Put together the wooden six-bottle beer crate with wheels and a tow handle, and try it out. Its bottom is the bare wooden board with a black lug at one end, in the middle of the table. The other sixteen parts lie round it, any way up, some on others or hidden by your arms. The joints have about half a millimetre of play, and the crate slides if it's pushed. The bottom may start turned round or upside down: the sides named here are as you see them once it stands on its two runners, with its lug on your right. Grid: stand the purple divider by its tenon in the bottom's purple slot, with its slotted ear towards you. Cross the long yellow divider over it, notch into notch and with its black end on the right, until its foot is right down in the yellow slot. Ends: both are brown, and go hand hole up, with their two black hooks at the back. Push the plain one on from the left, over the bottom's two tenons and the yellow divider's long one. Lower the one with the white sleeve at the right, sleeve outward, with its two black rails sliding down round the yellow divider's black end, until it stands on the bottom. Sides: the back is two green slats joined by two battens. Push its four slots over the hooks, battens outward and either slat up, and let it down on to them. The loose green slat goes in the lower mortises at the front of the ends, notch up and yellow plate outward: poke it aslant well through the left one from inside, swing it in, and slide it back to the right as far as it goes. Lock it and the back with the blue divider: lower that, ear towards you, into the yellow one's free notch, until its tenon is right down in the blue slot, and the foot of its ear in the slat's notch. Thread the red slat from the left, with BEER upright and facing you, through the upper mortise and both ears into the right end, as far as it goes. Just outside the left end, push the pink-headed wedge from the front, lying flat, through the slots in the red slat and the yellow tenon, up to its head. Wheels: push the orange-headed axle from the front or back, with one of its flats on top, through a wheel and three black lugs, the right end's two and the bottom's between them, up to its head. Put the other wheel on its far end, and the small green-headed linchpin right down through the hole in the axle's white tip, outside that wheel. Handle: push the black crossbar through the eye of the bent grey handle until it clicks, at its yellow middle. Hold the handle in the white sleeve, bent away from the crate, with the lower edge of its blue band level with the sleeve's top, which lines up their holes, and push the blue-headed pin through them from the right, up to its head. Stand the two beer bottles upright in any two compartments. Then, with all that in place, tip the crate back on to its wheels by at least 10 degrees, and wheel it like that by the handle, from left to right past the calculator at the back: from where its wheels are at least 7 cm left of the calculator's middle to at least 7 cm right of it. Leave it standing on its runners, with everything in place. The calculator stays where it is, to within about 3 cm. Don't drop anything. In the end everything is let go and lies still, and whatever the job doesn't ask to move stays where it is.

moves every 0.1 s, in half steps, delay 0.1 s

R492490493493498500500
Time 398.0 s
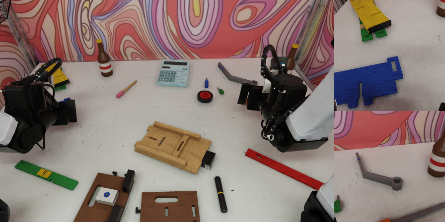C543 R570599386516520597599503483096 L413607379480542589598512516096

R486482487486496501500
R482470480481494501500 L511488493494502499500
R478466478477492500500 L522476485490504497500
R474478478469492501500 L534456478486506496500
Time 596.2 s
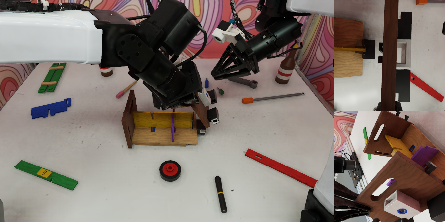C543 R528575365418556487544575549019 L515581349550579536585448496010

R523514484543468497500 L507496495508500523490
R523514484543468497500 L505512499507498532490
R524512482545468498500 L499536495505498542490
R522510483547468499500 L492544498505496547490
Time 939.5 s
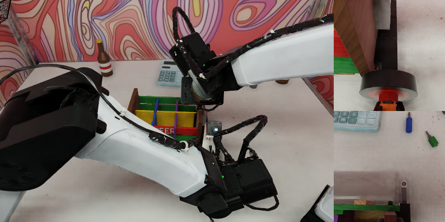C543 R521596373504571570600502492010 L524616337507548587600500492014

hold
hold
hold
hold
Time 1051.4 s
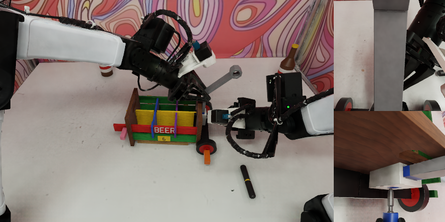C543 R534609362436552556507431572013 L525588362586551492492499400020

R483488497504492505490
R483488497504492505490
R485488498504492505490
R485488498504492505490
R488488497504494505490
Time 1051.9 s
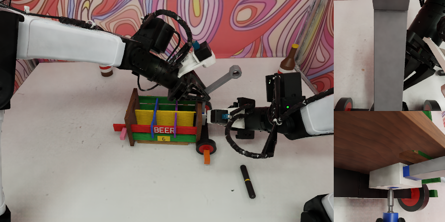C543 R533609362436552556507431572013 L525588362586551493492498400020

R488488497504494505490
R488488497502494504490
R488488497502494504490
R488488497502494504490
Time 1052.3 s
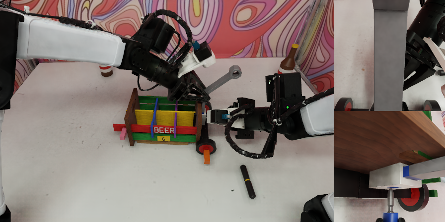C543 R533609362436552556507431572013 L525588362586551493492498400020

R488488497502494504490
R488488497502494504490
R488488497502494504490
R488488497502494504490
R494490499503494502490
R498492499503496502490
R504494500502498501490
R507494500
R507490500503496502490
R506488497504492505490
R506488497504492505490
R506488497503494502490
R505490499
R507492500
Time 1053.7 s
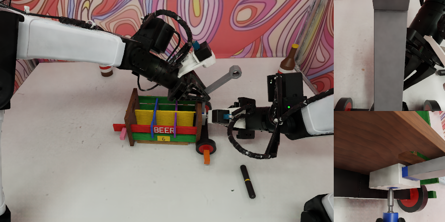C543 R533608361434551555507431572013 L525588362586551493492498400020

R507492500
R507492500
R506492501
R506494501
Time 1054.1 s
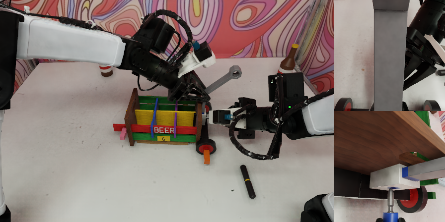C543 R533608361433550555506430571013 L525588362586551493492498400020

R505494503
R506496506
R506498506
R506502506
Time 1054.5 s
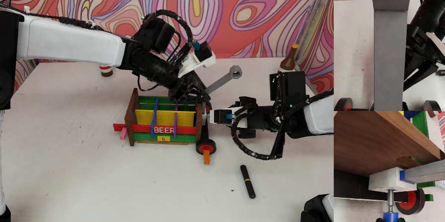C543 R533607361431549554505430571013 L525588361586551492492499400020

R504504505
R504504505
R504504505
R506504506
R504504505
R504502505
R504502505
R505502503
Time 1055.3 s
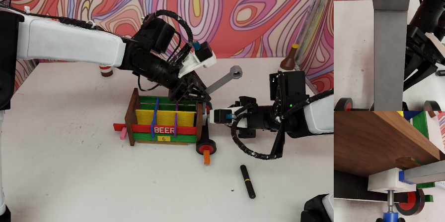C543 R533607361432549554505430571013 L526588361586551492492499400020

R503502502
hold
hold
hold
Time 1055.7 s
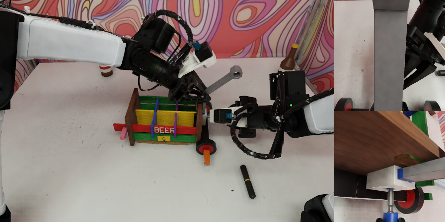C543 R534607361433550555505430571013 L526588361586551492492499400020

R496502500
R491502499
R489502498
R488502497
R486504496
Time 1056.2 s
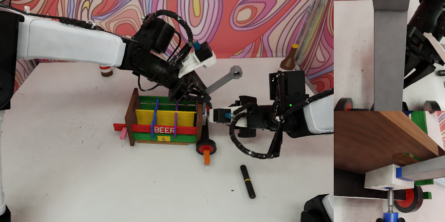C543 R534607362434550556506429571013 L526588361586551492492499400020

R482502494
R482502494
R483502493498496503490
R482502492500494504490
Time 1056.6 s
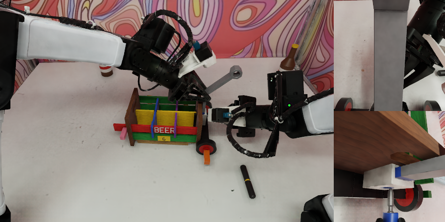C543 R534607362435551557506429570013 L525588361586551492492499400020

R483500490500494504490
R483500490500494504490
R483500490499494506490
R483500490500494504490
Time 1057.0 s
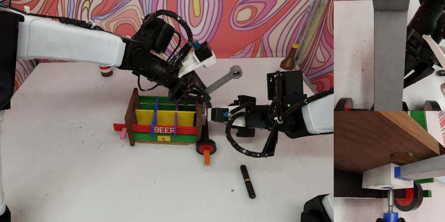C543 R534607363436551557507429571013 L525588362586551493492499400020

R485500489500492504490
R485500489498492503490
R486500487498492503490
R488500488498492503490
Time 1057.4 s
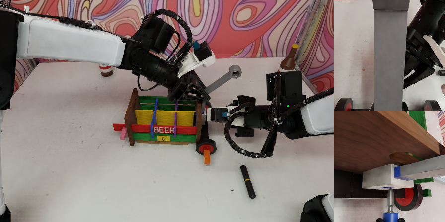C543 R534607363436551558508429570013 L525588362586551493492499400020

R488500488498492503490
R488500488498492503490
R488500488498492503490
R488500488498492503490
R488500488498492503490
R488500488498492503490
R488500488498492503490
R493500492498494503490
R500500493
R506500494499496502490
R506500494
R507500492499494502490
R507500488498494503490
R508498486498494503490
R508498486498494503490
R508498486499494502490
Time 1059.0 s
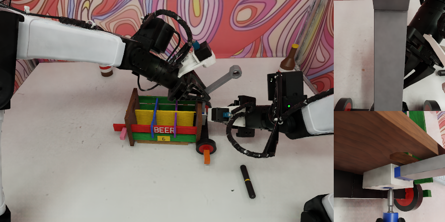C543 R534607362435550557508429570013 L525588362586551493492499400020

R507500488
R509500489
R509500489
R509500489
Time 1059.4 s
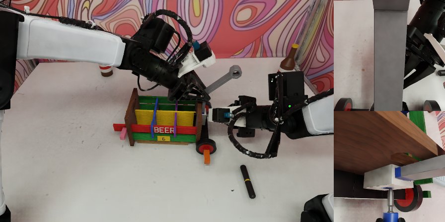C543 R534607362434549556507429570013 L525588362586551493492499400020

R507502492
R510502499
R508502502 L497500505
R508502502 L497500505
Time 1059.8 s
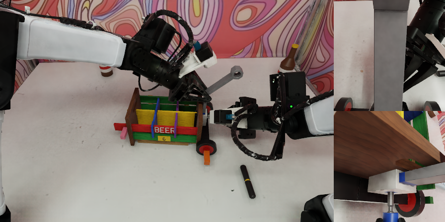C543 R533607360432549554505430571013 L526588361586551492491499400020

R507502504 L496500507
R505502503 L496500507
R505502503 L497500505
R505502503 L497500505
R504502505 L497500505
R504502505 L497500505
R504502505 L497500505
R504502505 L498500503
R502502504
R502502504
R502502504
R502500504
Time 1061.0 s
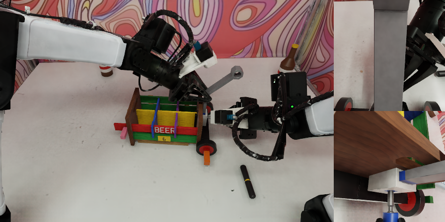C543 R534607360432549554505430571013 L526587361586551492491499400020

hold
hold
hold
hold
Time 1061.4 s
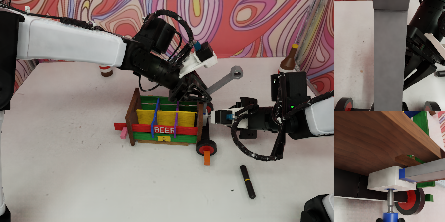C543 R534607360433550555506430571013 L526587361586551492491499400020

R496500500
R491500499
R491500499
R489500498500502500490
R490500497
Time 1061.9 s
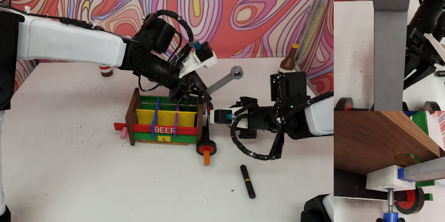C543 R534607361433550555506430571013 L526587361586551492491499400020

R492498498
R492498498
R492498498
R492498498
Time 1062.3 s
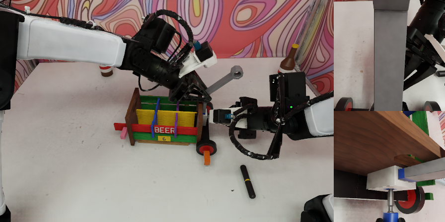C543 R534607361434550556507430571013 L526587361586551492491499400020

R492498498
R492498498
R495500497
R495500497
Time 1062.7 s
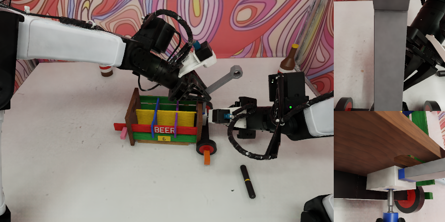C543 R534607361435550557507430571013 L526587361586551492492499400020

R495500497
R495500497
R495500497
R495500497
R495500497
hold
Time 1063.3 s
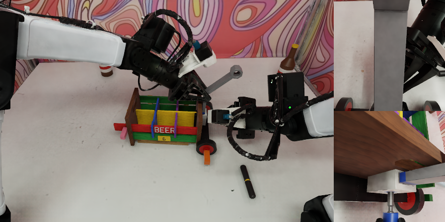C543 R533607361434550556507429570013 L526587361586551492492499400020

R504502500
R504502500
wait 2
R498502499
R493500500
R490500501
R489500503
R489500503
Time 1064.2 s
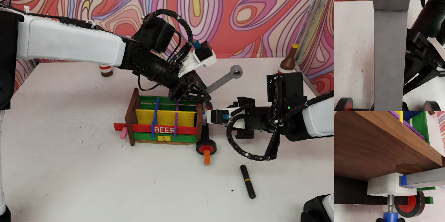C543 R532607361433550556507430571013 L526587361586551492492498400020

R494500503
R496500502
hold
hold
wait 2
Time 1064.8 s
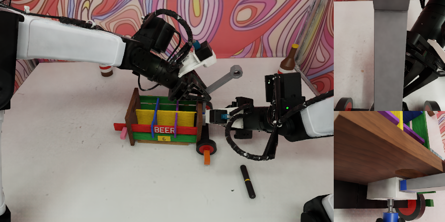C543 R531607361433549556507430571013 L526587361586551492492498400020

hold
hold
hold
hold
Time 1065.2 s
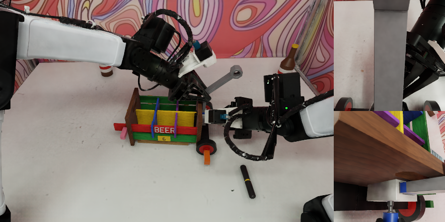C543 R531607361433549556507429571013 L526587361586551492492498400020

R497500501
R492500502
R489500503
R489500503
R489500503
R489500503
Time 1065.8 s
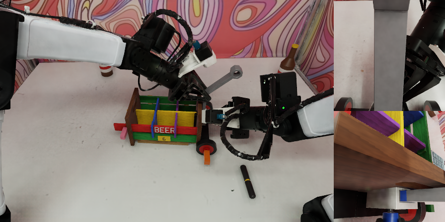C543 R529607361434550556506430571013 L526587361586551492492498400020

R492500502
R496500502
R496500502
hold
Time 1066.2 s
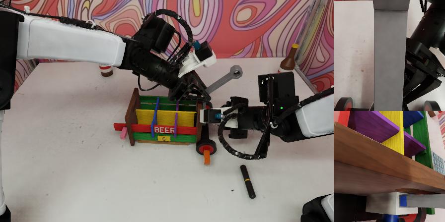C543 R528607361434550556507430571013 L526587361586551492492498400020

R496500502
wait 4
R497500501500500500527 L500500500500500500517
R497500501500500500527 L500500500500500500517
R499500502500500500521 L500500500500500500514
R506494506 L498506496
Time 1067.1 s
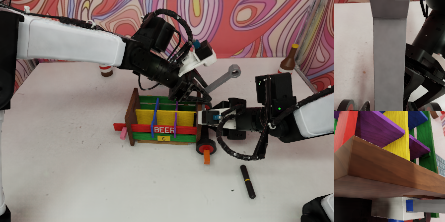C543 R527608360433551554506431572039 L526587362586550493492500400035

R505494507 L496506495
R505494507 L496508495
R506494506 L496506495
R504494505 L496508495
R502494504 L496506495
R502494504 L498504496
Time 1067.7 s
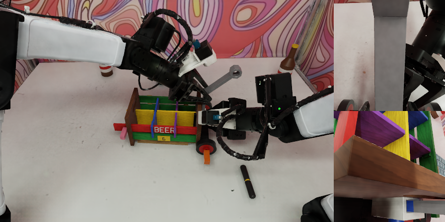C543 R527608360433551554506431572039 L526587362586550493492499400035

R502494504 L498504496
R514492496
R523488488
R527484481 L489494503
